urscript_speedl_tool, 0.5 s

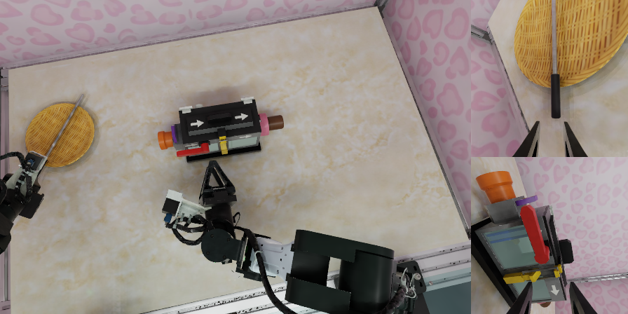R -50 653 160, -16 4 99, 22 -97 8, 37. L -492 711 147, -19 74 64, 80 49 -33, 23. Camera 767, 0 96 28, 100 0 0

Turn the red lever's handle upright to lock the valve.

speedl(in_tool([0.011, -0.002, -0.002, -0.02, 0.03, -0.26]), a=5) # right
rq_move(157) # right
speedl(in_tool([0.000, 0.000, 0.000, 0.00, 0.00, 0.00]), a=5) # left
rq_move(191) # left
